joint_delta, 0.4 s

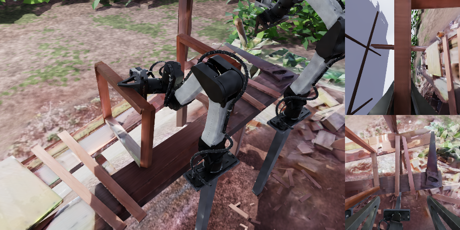R joints -12 77 97 -84 -6 -12, 273 -273 312, 46 1 -89, 2 -100 0, 94. L joints 3 87 30 74 -63 107, 323 400 260, 38 92 13, 2 13 -99, 23. Camera -363 667 814, 59 -42 -69, -58 -82 0

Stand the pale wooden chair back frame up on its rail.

L502448506412496489477
